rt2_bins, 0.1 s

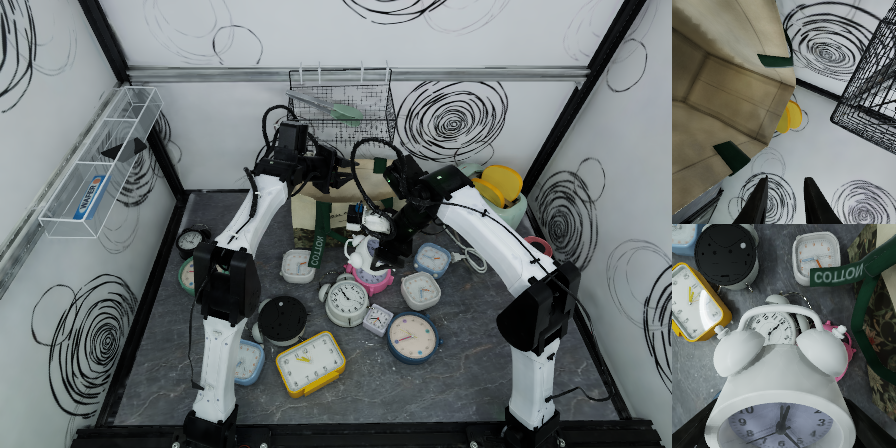R 345 -28 222, 4 44 -90, 98 -17 -4, 85. L 546 22 285, 39 -84 -37, 43 -19 88, 28. Camera -126 74 886, 64 -1 -77, -1 -100 0

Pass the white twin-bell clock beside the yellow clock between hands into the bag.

0 128 128 128 128 128 128 64 122 133 131 129 125 131 178
